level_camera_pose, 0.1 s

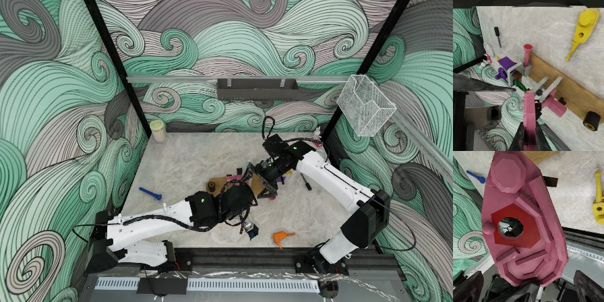R 92 633 347, -67 71 -21, 74 59 -34, 95. L 70 640 306, 50 68 53, -69 68 -23, 12. Camera 861, 0 76 65, 100 0 0
R523658337433571479574559466095 L518660326550568553431568477012

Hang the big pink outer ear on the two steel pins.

R528654337434572477575558467096 L518659326551567554432570477000
